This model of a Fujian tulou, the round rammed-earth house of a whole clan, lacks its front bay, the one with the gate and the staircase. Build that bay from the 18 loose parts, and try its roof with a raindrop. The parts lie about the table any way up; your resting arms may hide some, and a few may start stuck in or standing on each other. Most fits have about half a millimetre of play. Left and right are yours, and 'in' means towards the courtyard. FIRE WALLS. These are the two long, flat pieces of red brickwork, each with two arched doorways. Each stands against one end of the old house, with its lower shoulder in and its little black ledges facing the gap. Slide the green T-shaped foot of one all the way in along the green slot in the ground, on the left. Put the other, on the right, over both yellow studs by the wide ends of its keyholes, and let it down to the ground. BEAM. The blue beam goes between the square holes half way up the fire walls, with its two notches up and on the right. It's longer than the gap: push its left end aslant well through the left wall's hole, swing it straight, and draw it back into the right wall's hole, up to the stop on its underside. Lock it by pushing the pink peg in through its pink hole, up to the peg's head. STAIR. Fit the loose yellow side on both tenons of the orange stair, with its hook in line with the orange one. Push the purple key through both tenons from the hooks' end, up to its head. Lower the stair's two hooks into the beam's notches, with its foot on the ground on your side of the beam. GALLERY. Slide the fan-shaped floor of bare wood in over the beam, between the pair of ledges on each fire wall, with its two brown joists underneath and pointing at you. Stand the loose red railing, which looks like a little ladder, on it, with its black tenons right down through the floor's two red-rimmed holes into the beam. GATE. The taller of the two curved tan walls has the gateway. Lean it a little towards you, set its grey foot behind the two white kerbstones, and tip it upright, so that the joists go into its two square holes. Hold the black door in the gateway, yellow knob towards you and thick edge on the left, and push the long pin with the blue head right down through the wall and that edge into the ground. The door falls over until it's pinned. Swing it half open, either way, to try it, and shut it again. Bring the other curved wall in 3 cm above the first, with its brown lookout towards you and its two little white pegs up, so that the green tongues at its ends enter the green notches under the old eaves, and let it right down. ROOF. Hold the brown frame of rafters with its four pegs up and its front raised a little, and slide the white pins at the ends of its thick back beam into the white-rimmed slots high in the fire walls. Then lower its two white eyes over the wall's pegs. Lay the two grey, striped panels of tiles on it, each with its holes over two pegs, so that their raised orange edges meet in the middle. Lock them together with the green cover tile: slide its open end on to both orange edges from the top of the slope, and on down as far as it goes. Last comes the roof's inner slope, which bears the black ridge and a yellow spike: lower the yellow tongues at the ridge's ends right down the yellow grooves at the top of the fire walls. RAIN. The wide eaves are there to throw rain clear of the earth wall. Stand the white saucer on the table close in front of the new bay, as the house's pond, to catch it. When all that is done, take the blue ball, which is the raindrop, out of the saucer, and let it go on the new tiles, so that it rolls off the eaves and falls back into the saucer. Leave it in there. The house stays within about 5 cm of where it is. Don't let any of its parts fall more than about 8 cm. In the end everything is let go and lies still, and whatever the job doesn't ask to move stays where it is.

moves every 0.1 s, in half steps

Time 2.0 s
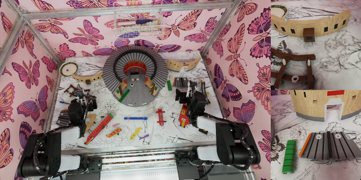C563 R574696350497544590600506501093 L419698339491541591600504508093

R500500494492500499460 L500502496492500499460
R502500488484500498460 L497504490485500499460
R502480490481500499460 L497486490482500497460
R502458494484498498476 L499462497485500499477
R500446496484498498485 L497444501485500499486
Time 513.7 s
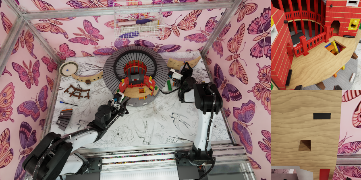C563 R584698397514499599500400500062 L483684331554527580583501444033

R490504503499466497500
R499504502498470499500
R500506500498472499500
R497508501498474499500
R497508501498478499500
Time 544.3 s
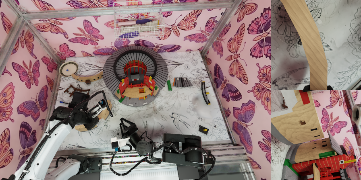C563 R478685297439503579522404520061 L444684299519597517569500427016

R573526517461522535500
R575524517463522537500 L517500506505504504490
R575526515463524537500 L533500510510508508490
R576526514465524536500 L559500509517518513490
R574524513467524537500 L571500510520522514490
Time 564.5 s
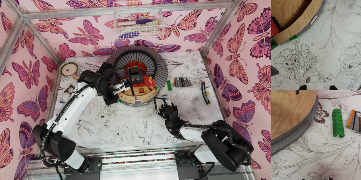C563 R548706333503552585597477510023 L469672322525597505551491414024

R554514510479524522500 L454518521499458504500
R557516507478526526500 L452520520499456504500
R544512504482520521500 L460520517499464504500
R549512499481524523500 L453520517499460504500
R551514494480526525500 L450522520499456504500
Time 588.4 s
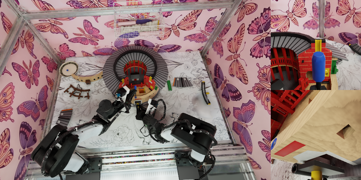C563 R500703325456534583570571508012 L497665334573499568568500427004

R504504500
R504504500
R503502499
R503504499
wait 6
L500504500
L500508500
L500512500497500501497
L500516500
L500518500
L500522500
L501520503
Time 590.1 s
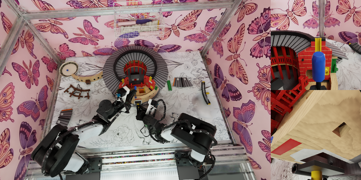C563 R501704325456535583570571507011 L497666334573500568568500427004

L501518503
L501512503
L500508500
L500510500
L499510502
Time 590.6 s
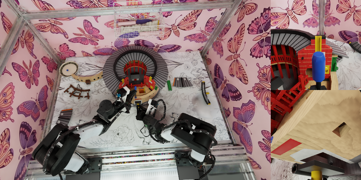C563 R501704325456535583570571507011 L497667334573500568568499427004

L499508502
L500506500
hold
hold
hold
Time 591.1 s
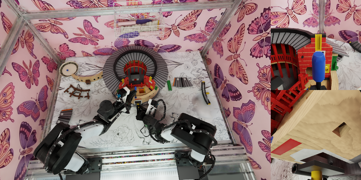C563 R501704325456535583570571507011 L497667334573500568568500427004

hold
L500504500
L499508502
L499510502
L500510500
L500510500
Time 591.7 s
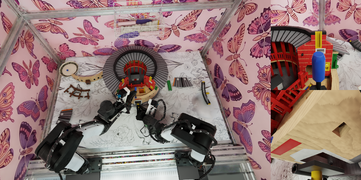C563 R501704325456535583570571507011 L498669334573500568568499427004

L501512498
L501516498499500502497
L501520498
L503518499
L500510500
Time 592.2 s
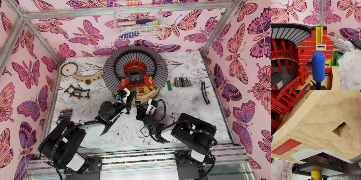C563 R501704325456535583570571507011 L497671334573501569569499427004

hold
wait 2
R504500501
R508500501
R506500502
R502498507504500501490
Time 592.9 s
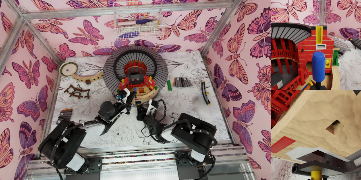C563 R501705325457536583571570507011 L497672334573501569569499427004

R499496508
R498498506
R499502504
R499502504
R499502504
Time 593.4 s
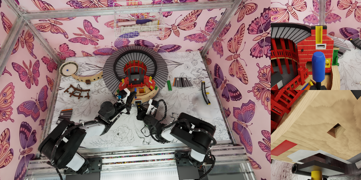C563 R501704325456535583570571507011 L497672334573501569569500427004

R499504504
R499506504
R499506504
R499504504
R497502503
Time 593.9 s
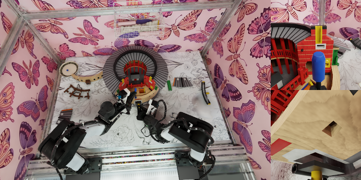C563 R501706326456535583570571507011 L497672334573501568568500427004

R497504503
R497506503
R497502503
R497500503
hold
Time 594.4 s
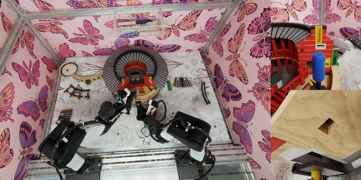C563 R501707326456534583570571507011 L497672334573501568568500427004

hold
hold
hold
hold
hold
R497500503
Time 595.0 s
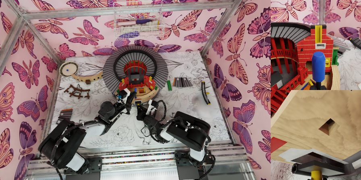C563 R501707326456534583570571508011 L498672334573501568568500427004

R497500507
R496500509
R498500512
R498500512
R498502510
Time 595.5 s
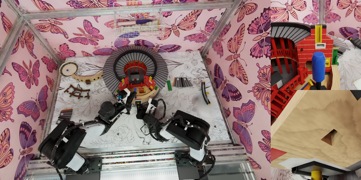C563 R501706328456533584570571508011 L498672334573501568568500427004

R498502510
R496502509
R496502509
R498502506
hold
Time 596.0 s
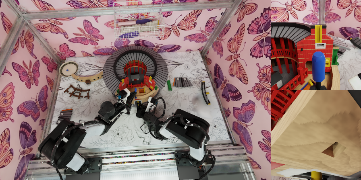C563 R501706330456533583570571508011 L498672334573501568568500427004

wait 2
L500502500
L500508500503500499497
L500514500
L500520500
L502528501
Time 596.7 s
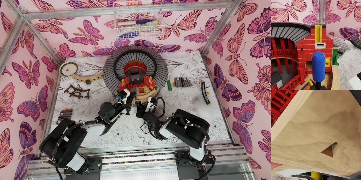C563 R500707330456534583570571508011 L497673334573500568568500427004

L502532501
L502530501
L500528500502500501497
L500524500
L500524500
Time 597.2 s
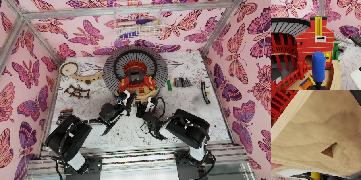C563 R500707330456534583570571508011 L497676334573500568568500427004

L500524500
L500524500
L500524500
L502524501
L502526501
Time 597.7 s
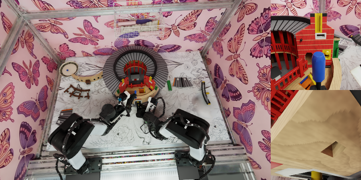C563 R500707330456534583570571508011 L497678334573500568568500427004

L502526501
L500526500
L500526500
L500526500
L500528500
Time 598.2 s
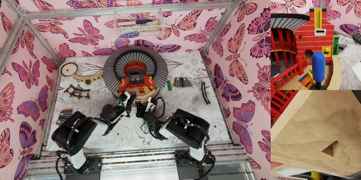C563 R500707330456534583570571508011 L497681334573499568568500427004

L500526500
L500522500
L500516500
L500514500
L499516502
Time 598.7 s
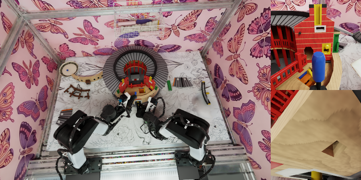C563 R500707330456534583570571508011 L497682334573500568568500427004

L499512502
L500508500
L500504500
hold
hold
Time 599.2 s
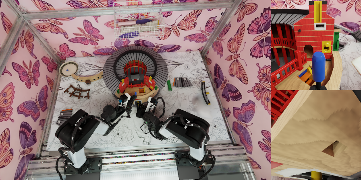C563 R500707330456534583570571508011 L497683334573500568568500427004

L497502501499498502519
L499502502499498502519
L500502500499498502514
hold
hold
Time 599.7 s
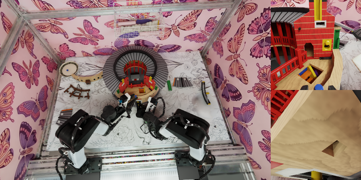C563 R500707330456534583570571508011 L497684333573501568568501427021

hold
L502496501
L502494501
L502494501
L502492501
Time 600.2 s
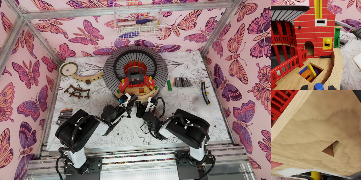C563 R500707330456534583570571508011 L497685333573502569569501427021

L494486493
L486478486501502496500
L480472480
L476468478
L482474487
L488484493
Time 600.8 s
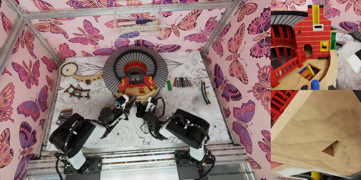C563 R500707330456534583570571508011 L495681330573501569568501427021

L492492499
L494496500
L494494500
L494494500
L494492498
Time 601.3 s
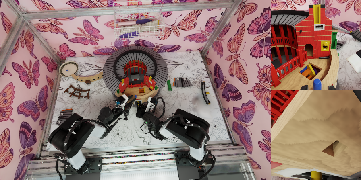C563 R500707330456534583570571508011 L494681330573501568568501427021

L496494499
L499496497
hold
hold
hold
hold
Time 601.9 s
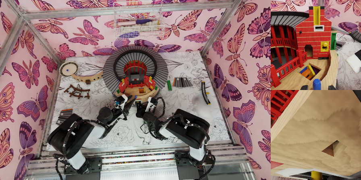C563 R500707330456534583570571508011 L494681330573501568568500427021

L504510501493500506479
L506520502487500512479
L507518505484500515493
L508514507485500518500
L509508510485498518500
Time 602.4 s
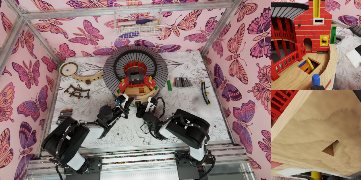C563 R500707330456534583570571508011 L494682330573509567568498426000

L510506512487498517500
L508506512487498518500
L508508512487498518500
L509506510487498518500
L511504511487498518500
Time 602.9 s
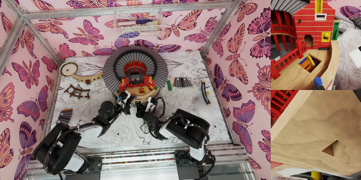C563 R500707330456534583570571508011 L495682331572521566568497427000

L514500509489498519500
L514494509489500517500
L514490509492500516500
L513488511493500514500
L513486511495500513500
